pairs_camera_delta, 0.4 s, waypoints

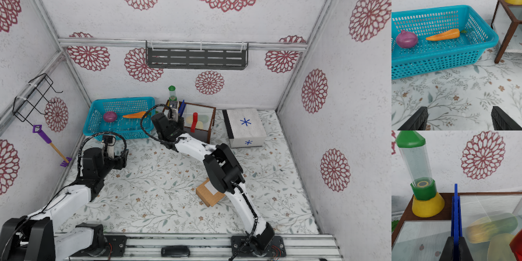R -87 -74 972, 21 -56 80, 97 18 -13, 5. L -340 90 881, 12 -41 90, 99 12 -7, 69. Camera 881, 2 -64 -77

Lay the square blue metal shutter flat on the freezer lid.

R: position x=+1 y=-28 z=-37 rotation rx=+0.6 ry=-0.5 rz=-0.4 grip=-5 | L: rotation rx=+0.1 ry=+0.0 rz=+0.0 grip=+1
